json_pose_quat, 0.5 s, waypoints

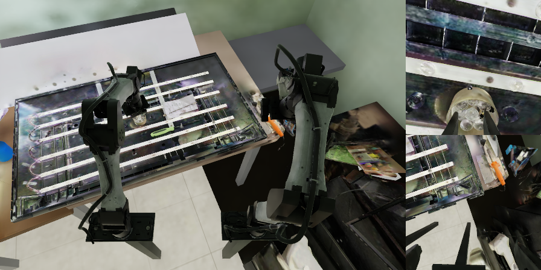R 273 -274 296, 43 0 -90, 2 -100 1, 92. L 461 230 37, 15 7 -99, 50 -87 2, 24. Camera -171 -22 881, 53 -3 -85, -1 -100 2
{"right": {"position": [0.273, -0.274, 0.296], "rotation": [0.004, 0.975, 0.010, 0.221], "gripper": 0.092}, "left": {"position": [0.461, 0.230, 0.037], "rotation": [0.013, -0.963, -0.258, -0.082], "gripper": 0.024}}

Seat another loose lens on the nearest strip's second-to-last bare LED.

{"right": {"position": [0.273, -0.275, 0.297], "rotation": [0.004, 0.975, 0.009, 0.222]}, "left": {"position": [0.462, 0.229, 0.051], "rotation": [0.004, -0.965, -0.247, -0.093]}}
